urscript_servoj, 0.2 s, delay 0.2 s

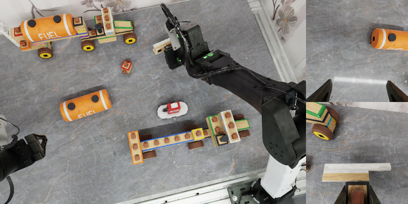R joints 17 120 81 -8 -1 5, 518 -137 67, 63 22 -74, 26 -96 -7, 31. L joints 10 70 55 -51 11 -2, 279 328 156, 43 -10 -90, 15 -97 18, 87. Camera 162 7 759, 26 -6 -96, -22 -98 0
servoj([0.3036, 2.0973, 1.4132, -0.1422, -0.0220, 0.0840]) # right
rq_move(171) # right
servoj([0.1796, 1.2131, 0.9628, -0.8977, 0.1916, -0.0361]) # left
rq_move(16) # left

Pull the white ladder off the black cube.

servoj([0.3253, 1.9613, 1.3758, -0.3515, -0.2687, 0.0075]) # right
rq_move(255) # right
servoj([0.1910, 1.2220, 1.0443, -1.0421, 0.4056, -0.1652]) # left
rq_move(127) # left
